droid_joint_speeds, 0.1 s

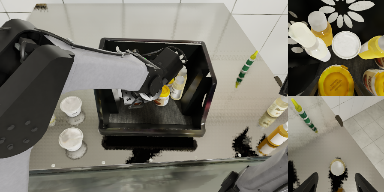R joints -53 84 55 -22 -11 -14, 263 -515 126, 53 -36 -77, -57 -82 -1, 61. L joints -51 112 77 -32 -33 -54, 351 -47 69, 63 11 -77, 17 -99 0, 52. Camera -74 3 556, 63 -12 -76, -12 -99 5

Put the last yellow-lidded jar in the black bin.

[0.03, 0.17, -0.10, 0.27, 0.06, 0.01, 0.34, 0.07, 0.08, -0.04, 0.16, 0.08, 0.10, 0.88]
